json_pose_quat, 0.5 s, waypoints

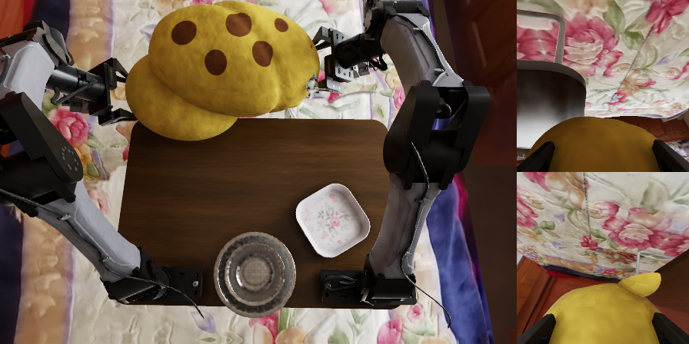R 494 -115 543, 14 64 -76, -97 -6 -23, 92. L 419 321 523, 20 -47 -86, 98 18 12, 92. Camera 52 1 1187, 27 1 -96, 2 -100 -1
{"right": {"position": [0.494, -0.115, 0.543], "rotation": [0.305, -0.709, 0.615, 0.165], "gripper": 0.092}, "left": {"position": [0.419, 0.321, 0.523], "rotation": [0.237, 0.629, 0.731, -0.119], "gripper": 0.092}}

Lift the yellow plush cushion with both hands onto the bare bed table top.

{"right": {"position": [0.427, -0.068, 0.571], "rotation": [0.303, -0.730, 0.575, 0.212]}, "left": {"position": [0.347, 0.308, 0.547], "rotation": [0.263, 0.609, 0.730, -0.162]}}
